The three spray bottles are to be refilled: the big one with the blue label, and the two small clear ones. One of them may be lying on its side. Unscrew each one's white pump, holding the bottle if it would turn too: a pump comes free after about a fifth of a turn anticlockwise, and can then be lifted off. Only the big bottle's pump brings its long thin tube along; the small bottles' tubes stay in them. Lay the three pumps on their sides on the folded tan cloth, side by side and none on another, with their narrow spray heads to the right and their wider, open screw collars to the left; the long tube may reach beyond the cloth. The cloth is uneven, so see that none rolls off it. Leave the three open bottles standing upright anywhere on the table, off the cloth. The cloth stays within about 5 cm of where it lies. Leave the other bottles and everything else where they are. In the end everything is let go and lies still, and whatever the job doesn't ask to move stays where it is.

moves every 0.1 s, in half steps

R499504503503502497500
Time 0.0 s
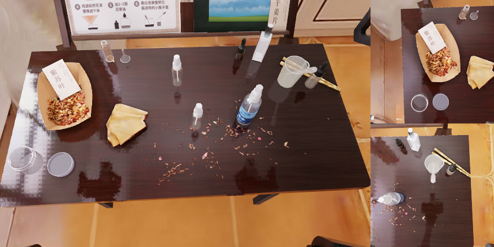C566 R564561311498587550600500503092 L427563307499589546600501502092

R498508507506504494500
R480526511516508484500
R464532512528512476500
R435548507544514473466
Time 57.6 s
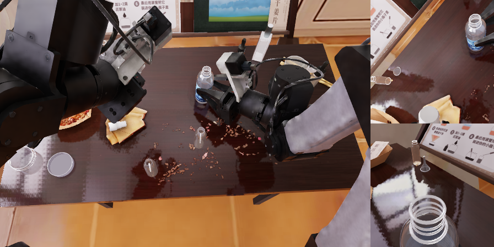C566 R509624334420523555557503582037 L477593315520576561565537434020

R497512499502492499490 L401658467451508615490
R497514499502492499490 L410640468456510603490
R499514498500492500490 L435610475465508573490
R500514500500492500490 L457590478476506548490
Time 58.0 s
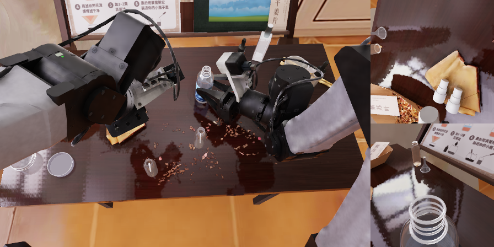C566 R509624334419522555557503582037 L469612314488587548544548424020

R499514498500492500490 L466566473480502530490
R500512500 L469556468482500521490
R503506501 L470550466480500517490
R504506501 L470546466482500516490
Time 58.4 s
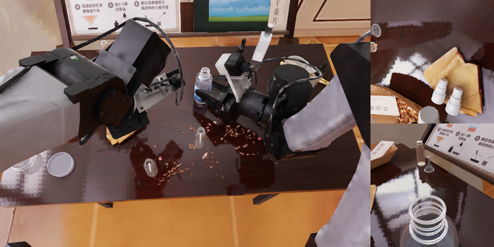C566 R508624334418521552554502584037 L469614315485587547542549423020

R504506499 L470544468482500516490
R502506499 L470544468482500516490
R502506499 L472542467482500516490
R502506499 L472542467482500516490
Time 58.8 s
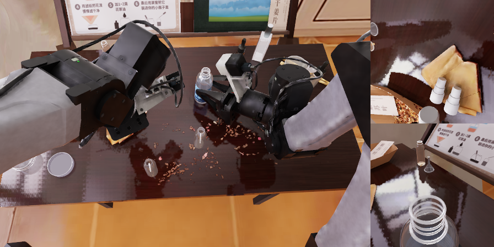C566 R509624334417521552554502584037 L468616314484587546540548422020

R502506499 L474536471483498514490
R502506499 L480524477489498510490
R502506499 L486510483492500507490
R502506499 L490504489495500504490
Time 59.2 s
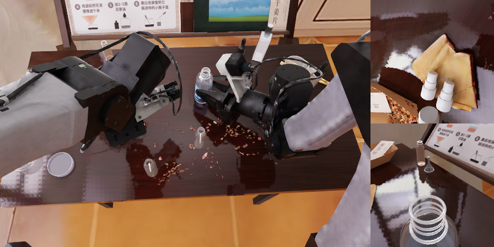C566 R509624334417521552554502584037 L466619312480589542539546420020

R500506500 L493502492
R500506500 L496502495
R500506500
R502506499
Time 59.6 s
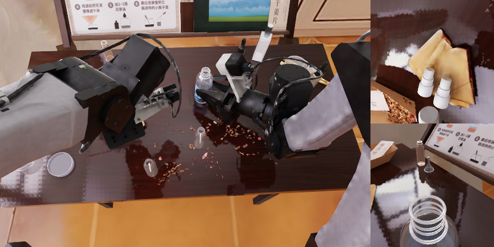C566 R509624334417521552554502584037 L465619311479589541538546420020

R502506499
R499506498
R499506498497502499540 L500506500498500501490
R502504499497502499540 L499514498497500503490
R502502499499502498526 L496534495490500508490
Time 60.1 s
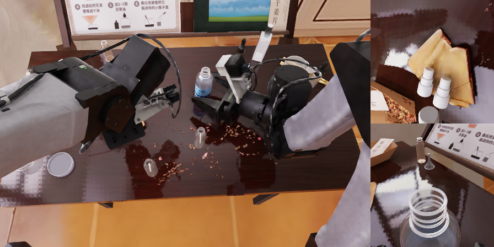C566 R509626334418523552554503584075 L465620310479589540538545419020

R500496500 L493552492483500512490
R513490487502498499500 L492562488479500513490
R525486473503494501500 L491562486479500513490
R543480457500494500500 L492548488484500509490
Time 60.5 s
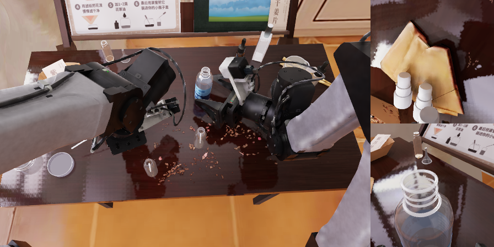C566 R512627333419525553556505583076 L464629308472591530535539415020

R549466444501490502500 L495538491488500508490
R541440451501490504500 L497522497493500504490
R529430459499492504500 L500512500
R513426464499492503500 L501504504
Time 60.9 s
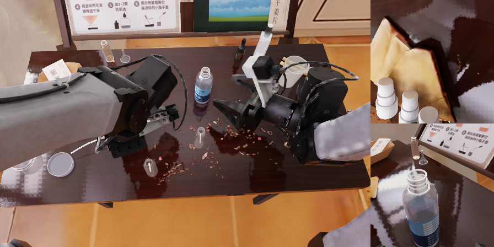C566 R520621329420525555557505582076 L463632307470592526534536413020

R506430467497490503500 L503502503
R501446472501490502500 L503502503500500500514
R499458484505492503500 L503502503500500500506
R495472491507492502500 L505484509507500496500
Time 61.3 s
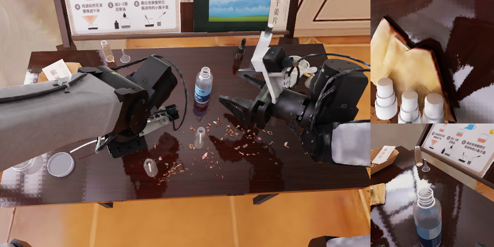C566 R522613327420525554557505582076 L463633307470592526534536413028

R494474496508494504500 L509464514514500491500
R494472496509494503500 L513432521524500484500
R494472496509494503500 L517402526534500476500
R494472496509494503500 L516396524538500475500
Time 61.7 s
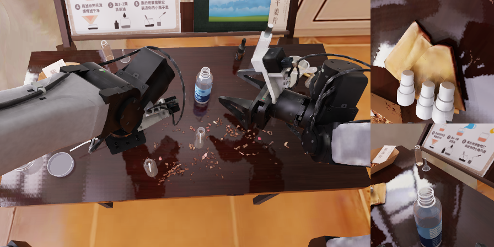C566 R522613327420525554557505582076 L464625309475590535536542417026

R494472496509492503500 L514406518533500479500
R494474496509494503500 L510436511522500484534
R496478499507496502500 L504458507515500489534
R498486501 L504472505510500492519
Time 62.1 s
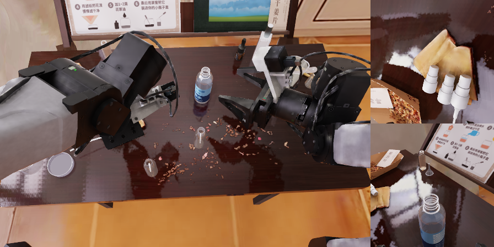C566 R522610326418523553555503584076 L465617311481588544539548421059

R499492503 L503478503509500495500
R499496503 L503482503507500496500
R501498504 L503482501505500496500
R501498504 L501482502505498496500
R501498504 L503482503505500496500
L503482503507500496500
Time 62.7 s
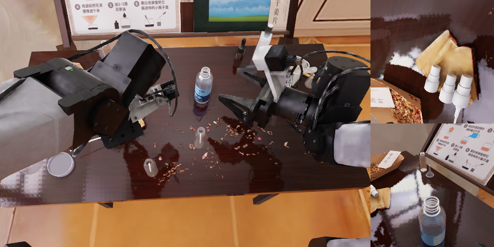C566 R521610326418522553554503584076 L465616311482588545539548422059

L503486503505500496500
L501492502
hold
hold
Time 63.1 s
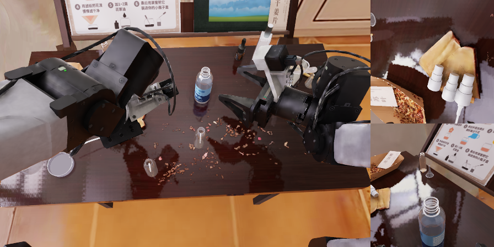C566 R521610326418522553554503584076 L465614311483587546540549422059

hold
hold
hold
hold
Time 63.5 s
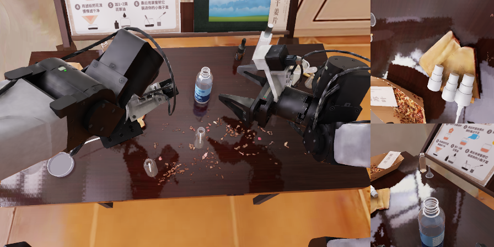C566 R521610326418522553554502584076 L465614311483587546540549422059

hold
hold
hold
hold
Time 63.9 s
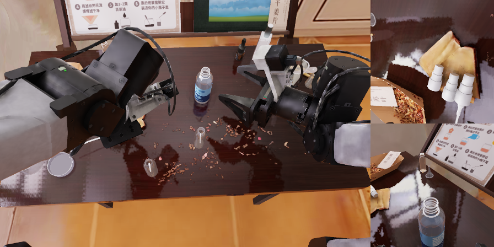C566 R521610326418522553554502584076 L465614311483587546540549422059

hold
hold
hold
